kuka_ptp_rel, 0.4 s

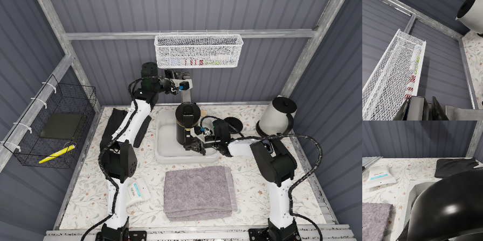R joints 26 122 67 29 -63 -22, 377 38 108, -1 98 -19, 100 0 -1, 19. L joints -16 125 125 -5 45 69, 556 27 373, 50 -87 -7, -38 -15 -91, 28. Camera -124 64 888, 64 -1 -77, -2 -100 -1

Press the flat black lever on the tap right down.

R: GRIP(0.0)
L: PTP_REL {A1 0.03, A2 -1.31, A3 -2.32, A4 0.16, A5 0.35, A6 2.11}
L: GRIP(28.3)
